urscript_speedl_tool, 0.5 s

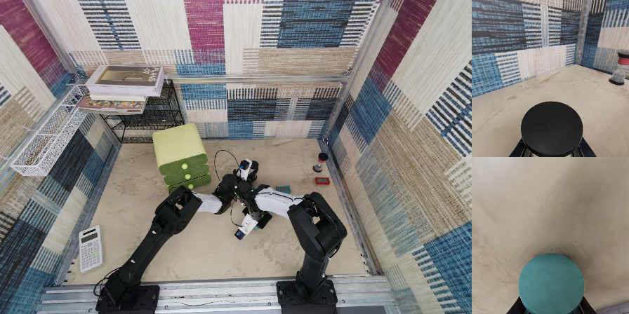R 90 881 374, 12 99 11, -72 1 69, 35. L 79 828 607, 62 2 78, 78 0 -62, 34. Camera 904, 0 78 63, 100 0 0

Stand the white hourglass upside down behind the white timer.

speedl(in_tool([-0.005, -0.006, -0.064, -0.01, 0.10, 0.09]), a=5) # right
rq_move(255) # right
speedl(in_tool([-0.001, 0.000, -0.001, 0.01, 0.00, 0.01]), a=5) # left
rq_move(75) # left
